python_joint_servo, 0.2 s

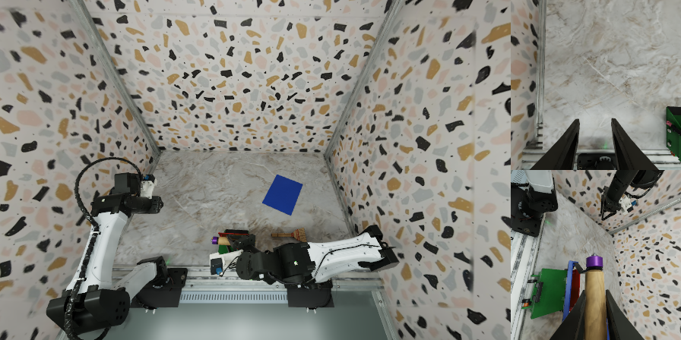R joints 99 61 57 -32 41 -32, 66 12 268, 57 69 -45, 65 -4 76, 25. L joints 11 58 60 -64 6 9, 233 334 198, 48 0 -87, 1 -100 1, 43. Camera -133 -52 872, 64 -3 -76, 0 -100 4
right.servo_j([1.721, 1.058, 0.988, -0.563, 0.721, -0.556])
right.gripper.move(0.025)
left.servo_j([0.185, 1.007, 1.051, -1.121, 0.097, 0.164])
left.gripper.move(0.043)

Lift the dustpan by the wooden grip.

right.gripper.move(0.000)
left.gripper.move(0.044)
